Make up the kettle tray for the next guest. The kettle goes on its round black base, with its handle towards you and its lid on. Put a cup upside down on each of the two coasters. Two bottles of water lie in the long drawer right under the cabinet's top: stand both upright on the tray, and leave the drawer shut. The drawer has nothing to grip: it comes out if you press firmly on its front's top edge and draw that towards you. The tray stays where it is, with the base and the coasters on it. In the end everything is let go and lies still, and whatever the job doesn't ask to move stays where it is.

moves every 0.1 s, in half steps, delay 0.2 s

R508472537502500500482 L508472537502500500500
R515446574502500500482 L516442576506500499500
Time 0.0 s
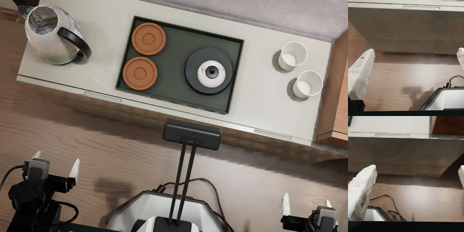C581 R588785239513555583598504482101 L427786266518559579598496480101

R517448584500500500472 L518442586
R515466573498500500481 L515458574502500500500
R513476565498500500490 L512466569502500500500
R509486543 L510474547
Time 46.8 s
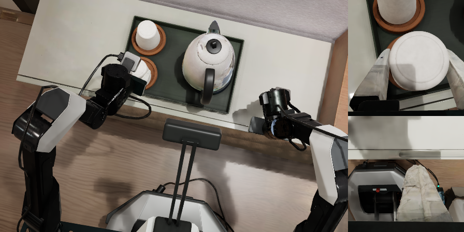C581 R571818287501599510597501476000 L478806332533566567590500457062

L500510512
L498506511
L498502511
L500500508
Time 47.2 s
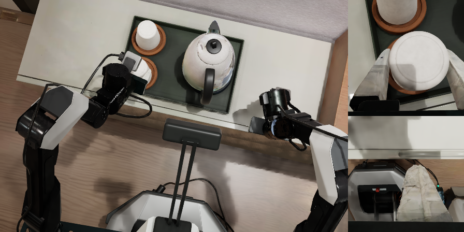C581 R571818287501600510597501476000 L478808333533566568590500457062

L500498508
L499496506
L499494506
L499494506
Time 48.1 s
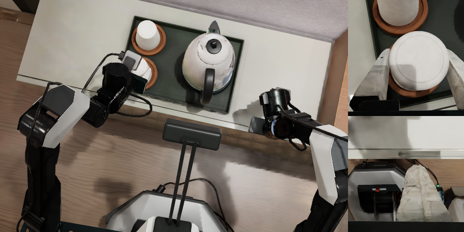C581 R571818287501600510597501476000 L478809334533565568590500457062

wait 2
L500502500
L500506500
L498504498500500500528
L497502495500500500528
L490482482500500500522
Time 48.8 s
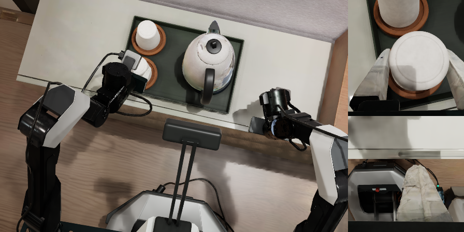C581 R571818287501600510597501476000 L478809334533565569590500457064

R500502500 L486468470
R500508500 L475456456495498503500
R500514502 L470458443491498504500
R500514502 L474468450490498502500
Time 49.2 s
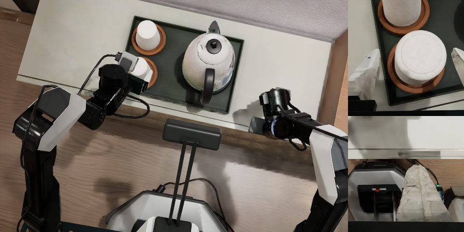C581 R571818287501600510597501476000 L476805332532565569591500458087

R500520502 L467484450485496505500
R501526504 L458496443477492509500
R500526502 L463500446479494508500
R500522500 L459500449479492508500
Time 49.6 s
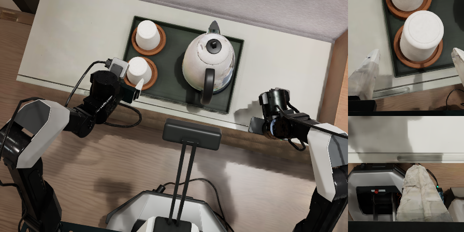C581 R571822287502600510597501476000 L468800321526573563593499462087

R498520502 L452508443475490509500
R500518502 L455510448475492509500
R500512500 L456508452477492509500
R500504500 L456508454477492509500
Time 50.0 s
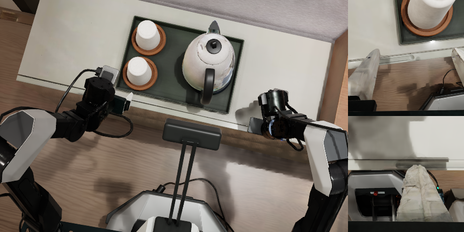C581 R571826287502600509597500476000 L460800312520583552595498468087

R498502502 L461506459481492508500
L469506468485494507500
L474506475489496504500
L477504476489496504500
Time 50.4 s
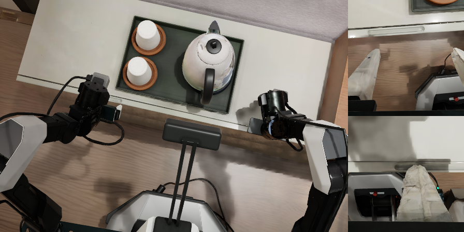C581 R571827287502600509597500476000 L453802304513590542596499473087

L480504480491496504500
L484504483493498504500
L487504484493498504500
L486504482493496504500
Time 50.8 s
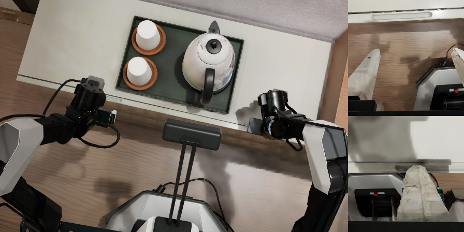C581 R571827287502600509597501476000 L450803301510592537597500474087

L489502488495498503500
L490500490496498503500
L489502488494498501500
L492502491
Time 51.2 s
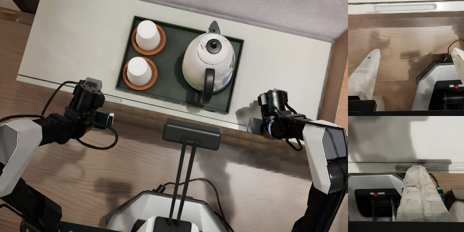C581 R571827287502600509597501476000 L448803299508594534597500476087

L495502495
L497500496
L497500496
L497500496
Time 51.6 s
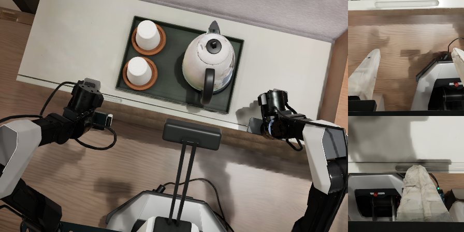C581 R571827287502600509597501476000 L447803298508594533597500477087

hold
hold
hold
R500504500
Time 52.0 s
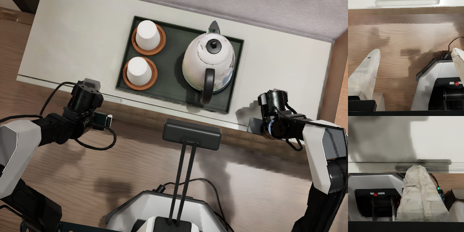C581 R571827287502600509597501476000 L447803298508594532597500476087

R500512500
R498520490498500498500
R496524478496500499500
R490520453492500502500
R485522427486500501500
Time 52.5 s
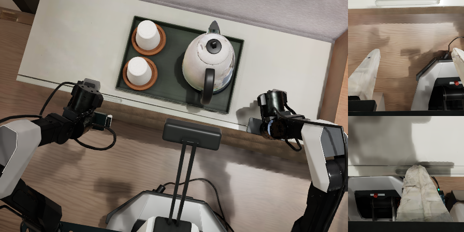C581 R571828288502599511597501476000 L447803297508594532597500476087

R480524404478498502500
R476524391476496503500
R477524388472492504500
R476526384470492504500
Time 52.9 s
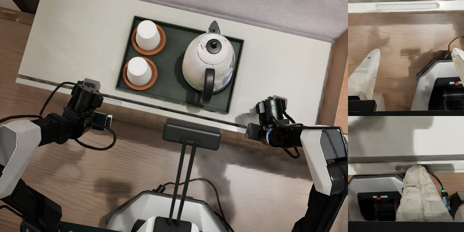C581 R569829281501599512596502472000 L447803297508594532597500476087

R477524386472496504500
R481520406478496502500
R480514404478494500500
R480510400478496502500
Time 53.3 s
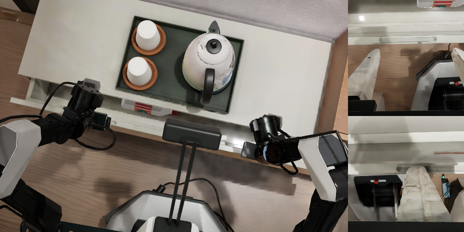C581 R566829267499600503597502474000 L447803297508594532597500476087

R482506412480496502500
R482504410480496502500
R481504408480496502500
R484504422484496503500
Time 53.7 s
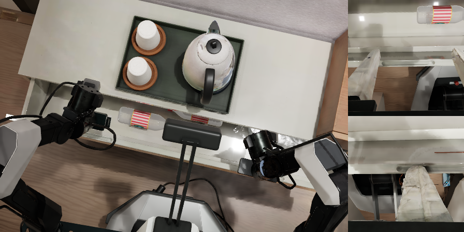C581 R562829254497600495597501474000 L447803297508594532597500476087

R485506426486496503500
R489508435488498500500
R489510445492498500500
R492510459494498499500
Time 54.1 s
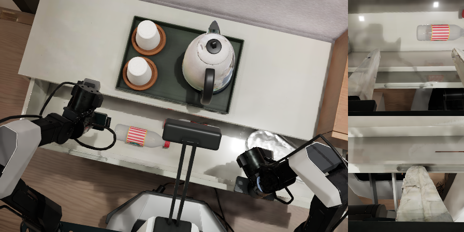C581 R559829239495599485597502475000 L447803297508594532597500476087

R494506471
R496500478498500498500
R497500484
R497502486
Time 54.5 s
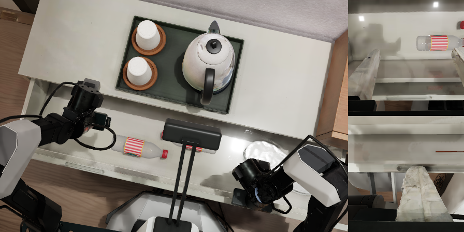C581 R557830231493598480597502476000 L447803297508594532597500476087

R496506482498500498500
R496510478
R498508478
R496504482496500499500
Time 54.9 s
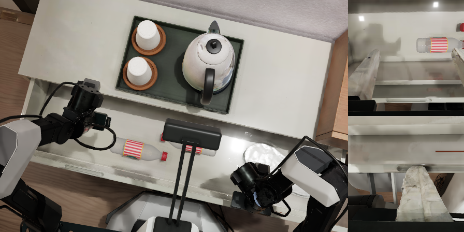C581 R556830229494598481597501475000 L447803297508594532597500476087

R499504494
R502506502
R505506503
R505506503
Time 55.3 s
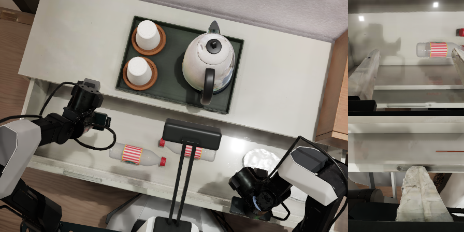C581 R556830225493597477597502476000 L447803297508594532597500476087

R500500500500500500500
R500500500
R500498500
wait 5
R502484500 L514512491497514507500
R502468500 L529522482493528514500
R498466500 L540528476487536517500
R495474505 L542530475488538519500
R496486503 L542530477489538517500
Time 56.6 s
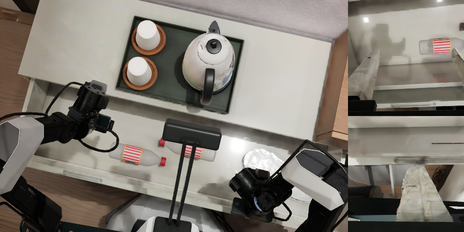C581 R556826224494597476597500476000 L449805296505595529594505466087

R498492502 L542530475487538517500
L540530476487536517500
L542528477489536517500
L540528476489538517500
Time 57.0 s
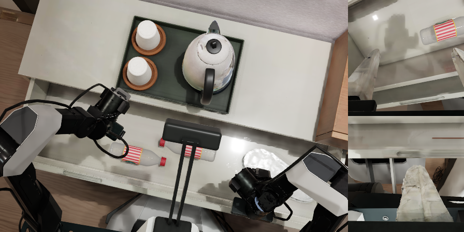C581 R556824225493597476597501476000 L457811291499598520579513440087

L542528475487538517500
L540530476489536518500
L542530477489538518500
L540530476487538517500
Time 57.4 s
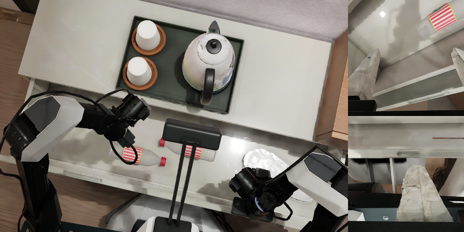C581 R556824225493597477597501476000 L464816287491599514560516422087

L540530476489536517500
L538538474489536518500
L537546470489538518500
L532558469489536517500
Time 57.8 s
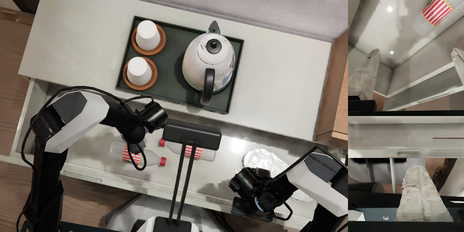C581 R556823225493597477597501476000 L471822283482598509537515408087

L528566468489536517500
L518548476492524512500
L518550476494522511500
L521556475494528511500
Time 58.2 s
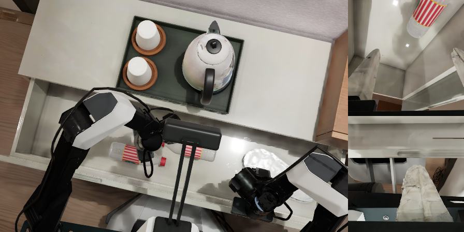C581 R556823225493597477597501476000 L475832278474596507516511402087

L521552475494524509500
L517554474492522512500
L518550478494522511500
L518546480496520509500
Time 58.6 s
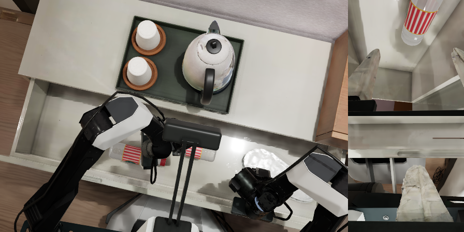C581 R556823225493597477597501476000 L479842274468594507497507400087

L510534480495516507500
L509526486497514507496
L510524488497512507500
L510520490497510505500
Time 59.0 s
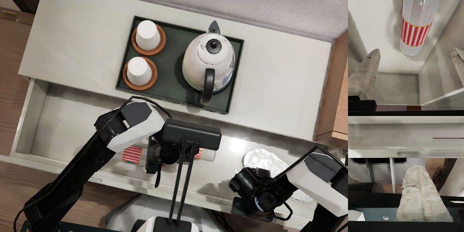C581 R556823225493597477597501476000 L481850271463593508486503401086

L506518489497510505500
L506516491498510502500
L508514490498510502500
L508514490500508502500
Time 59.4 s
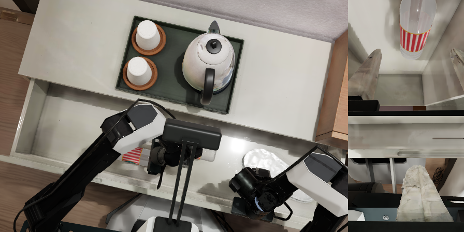C581 R556823225493597477597501476000 L482853270461592508481500402084

L508514490500508502500
L505510493498506502500
L503504495
hold
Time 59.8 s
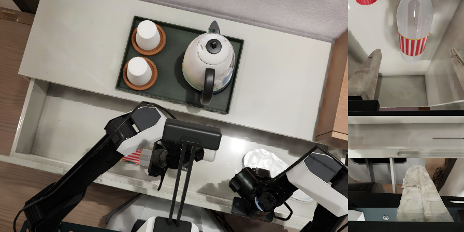C581 R556823225493597477597501476000 L483855269460591509477500403084

hold
hold
hold
hold
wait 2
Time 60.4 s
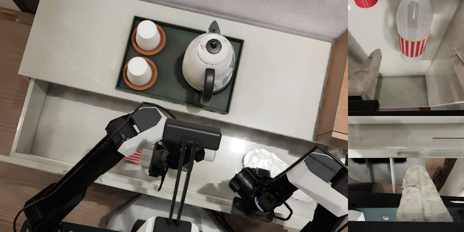C581 R556823225493597477597501476000 L483855269460591509477500403084

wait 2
L490528502
L478556504
L475562505
L466564505
L469568508
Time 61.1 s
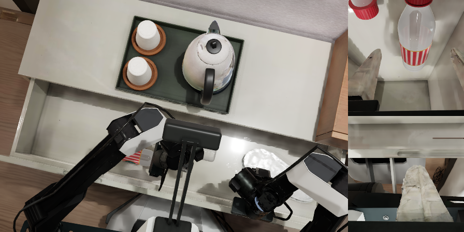C581 R556823225493597477597501476000 L481863269461592510475500403084

L475550507
L476540503
L482538504
L487530505
